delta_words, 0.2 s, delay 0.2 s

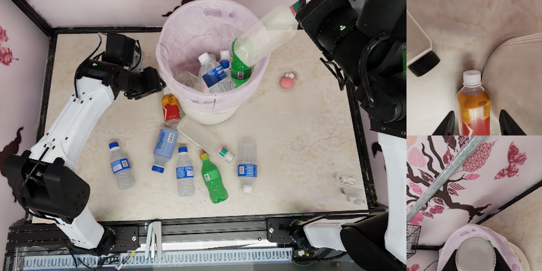R 188 317 307, -12 41 90, 75 63 -19, 35. L -146 650 304, 35 89 30, 90 -41 16, 48. Camera 759, 1 98 22, 100 -1 0

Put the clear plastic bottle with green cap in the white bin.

R up 4 away 2 tipaway 1 close 35 L left 3 down 6 near 2 tipnear 2 close 1
